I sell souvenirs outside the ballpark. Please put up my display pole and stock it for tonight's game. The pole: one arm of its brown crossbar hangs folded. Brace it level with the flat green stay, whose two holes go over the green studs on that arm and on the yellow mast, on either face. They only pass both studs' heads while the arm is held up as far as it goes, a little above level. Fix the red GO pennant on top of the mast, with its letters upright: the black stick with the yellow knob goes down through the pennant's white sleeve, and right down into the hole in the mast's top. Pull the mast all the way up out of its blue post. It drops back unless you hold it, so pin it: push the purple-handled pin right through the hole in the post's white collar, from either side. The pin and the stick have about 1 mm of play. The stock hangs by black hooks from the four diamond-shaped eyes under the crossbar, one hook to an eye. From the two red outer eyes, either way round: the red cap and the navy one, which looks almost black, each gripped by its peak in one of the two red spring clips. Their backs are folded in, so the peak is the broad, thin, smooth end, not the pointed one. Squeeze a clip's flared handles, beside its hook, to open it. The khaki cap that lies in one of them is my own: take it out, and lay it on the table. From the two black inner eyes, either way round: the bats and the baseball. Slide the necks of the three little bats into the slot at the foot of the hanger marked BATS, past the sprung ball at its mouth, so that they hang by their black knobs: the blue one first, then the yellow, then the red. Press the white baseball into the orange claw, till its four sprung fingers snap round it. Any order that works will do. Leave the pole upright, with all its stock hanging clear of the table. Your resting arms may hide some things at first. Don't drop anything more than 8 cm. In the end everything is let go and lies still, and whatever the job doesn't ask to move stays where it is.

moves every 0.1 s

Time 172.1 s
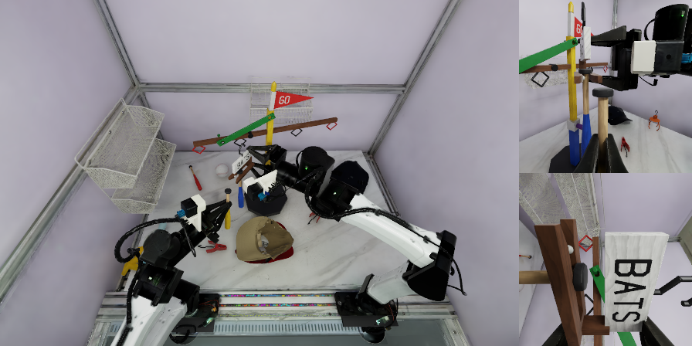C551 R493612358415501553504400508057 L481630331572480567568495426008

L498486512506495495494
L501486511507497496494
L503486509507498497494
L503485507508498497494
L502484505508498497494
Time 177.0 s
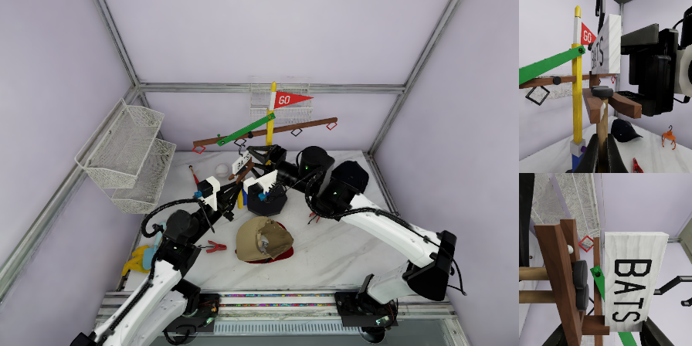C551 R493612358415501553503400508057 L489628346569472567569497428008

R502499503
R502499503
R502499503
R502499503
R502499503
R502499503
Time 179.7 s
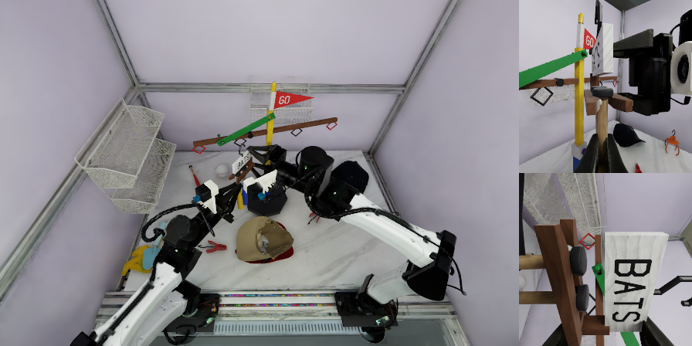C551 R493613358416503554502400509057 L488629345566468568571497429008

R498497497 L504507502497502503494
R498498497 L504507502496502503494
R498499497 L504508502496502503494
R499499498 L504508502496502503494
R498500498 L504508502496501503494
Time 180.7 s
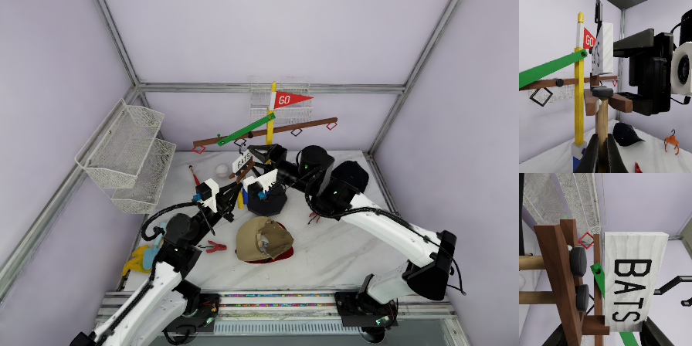C551 R494612359416502555503400508057 L488628346567469568571497429008

R499500498 L503508501498501502494
L503507501
L502507501
L502505503497502500494
L502504506496503500494
L503503508497503500494
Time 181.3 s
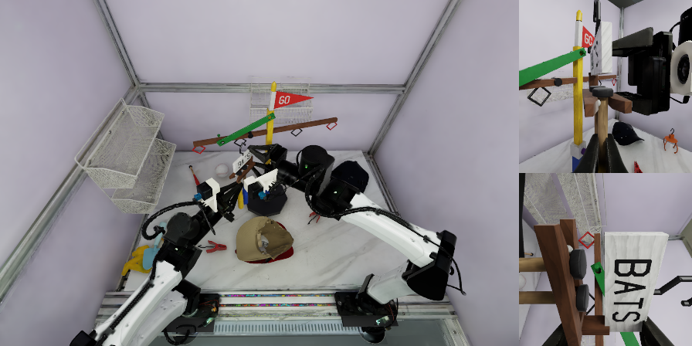C551 R494613359416503555503400509057 L489628346568470567570497428008

L504502508497502500494
R498499497 L503502506
R498499497 L501501504
R498499497 L500501503
R498499497 L499501503
R498499497 L499501502
R499499497 L499501502
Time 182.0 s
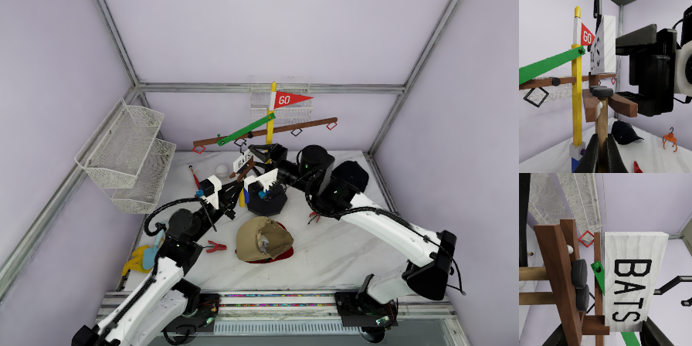C551 R494613359416503555503400509057 L490629348569471567569497428008

R499499498 L499501502
R499499498 L499501502
hold
hold
hold
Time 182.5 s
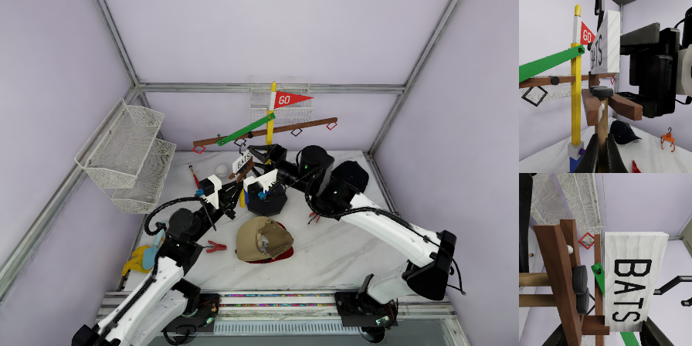C551 R494613359416503554503400509057 L490629348569471567568496427008

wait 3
L500502499499500500494
L501504498498501501494
L502502499499501501518
L502500499500501500518
L494508493499500500514
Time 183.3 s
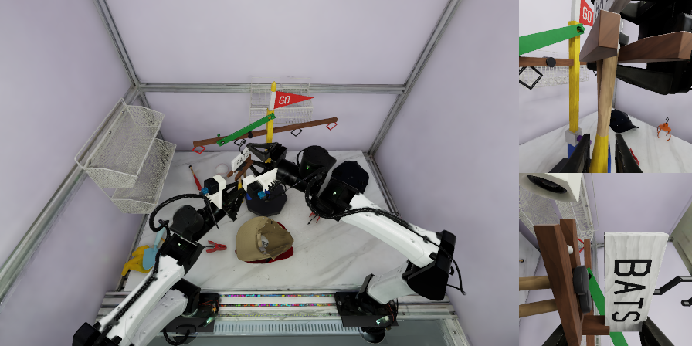C551 R493608357415495552509401506057 L492636350571482568567491427024

R503513505498502495490 L484498484504499498500
R504520507496502492490 L478490478507498496500
R504520507496502492490 L481477479511499495500
R503520505496502492490 L485471481513499494500
R502519504497502493490 L486467482515499494500
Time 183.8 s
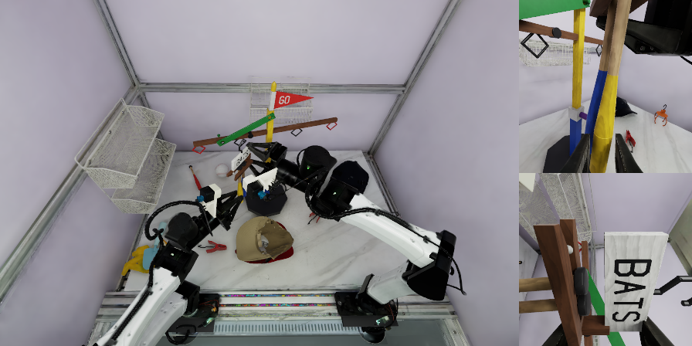C551 R493609357415496552509401506057 L487643345571489569568488428024

R502516504497501494490 L486467483515499493500
R502512503498501495490 L486463484516499493500
R501509502499501496490 L488462484516499493500
R500505500 L489462484517499494500
L489462483517499494500
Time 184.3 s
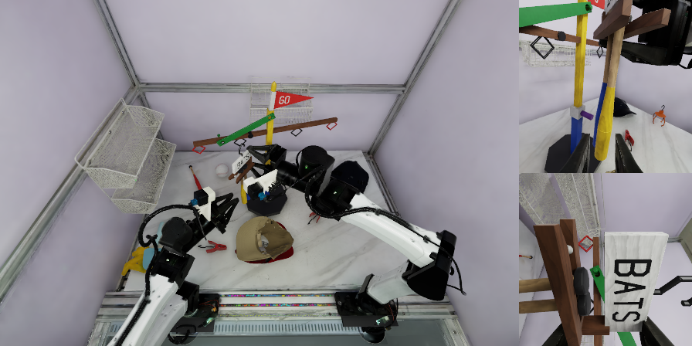C551 R493612358415502553503400508057 L483643343571487569568488427024

L489463484517498494500
L491464485516498495500
L493466487516498495500
L493466489516498495500
L493466490516498495500
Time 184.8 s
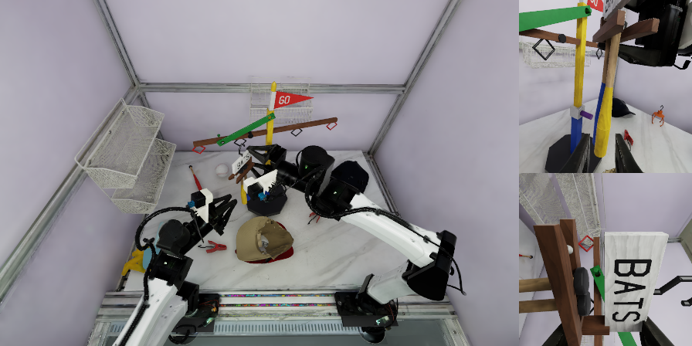C551 R493612358415502553503400508057 L482642341572486569567488427024

L493465490516498495500
L494465490516498495500
L495466490516498495500
L495470492514498496500
L497475494512499497500
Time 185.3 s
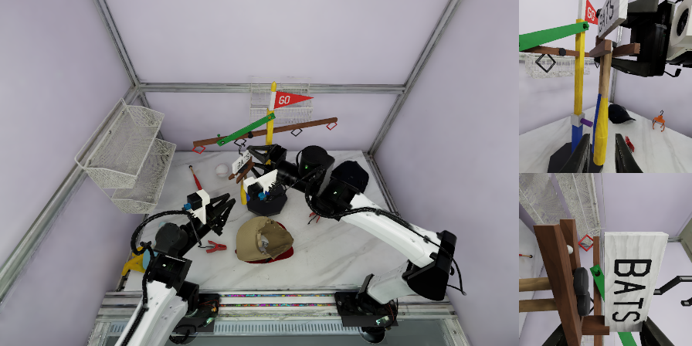C551 R493612358415502553503400508057 L482638340571480568567491427024

L497481496509499497500
L498485497507499498500
L498489499505499498500
L498494500
L499497500
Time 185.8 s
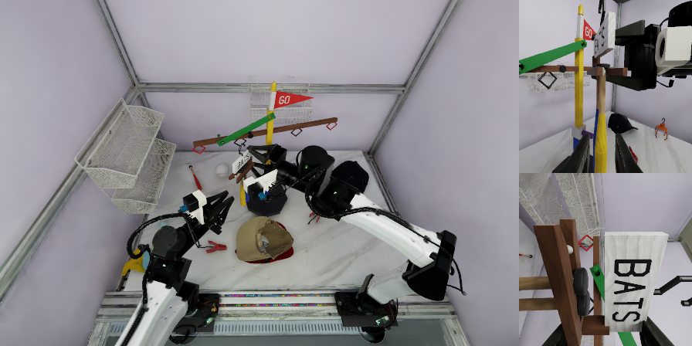C551 R493612358415502553503400508057 L481633339570473566568495427024

hold
L500502501
L500503501
L501503501
L501503501
L500503501
L501503501
L501503501
L501502501
L501503501
L501502501
L501502500
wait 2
R513506503499502499490 L493512509496496503500
R526512506498505498490 L486522518493493505500
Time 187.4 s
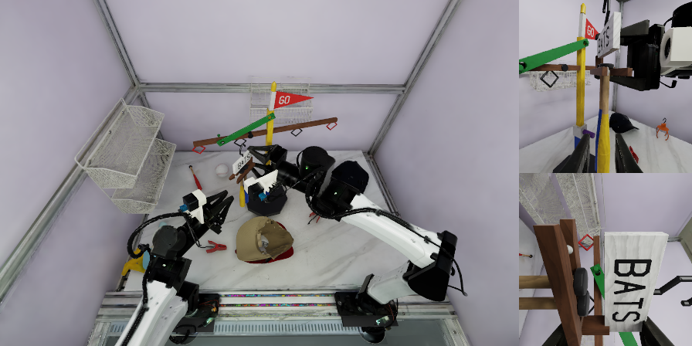C551 R495613358416502554503400508057 L480634340568474568570494428024

R537515508497508497490 L481531525490491506500
R531510507497507498490 L486529521491493506500
R530507507498507498490 L486527520492493506500
R530510509497506498490 L483524520494492506500
R534514511496508497490 L477525524494490506500
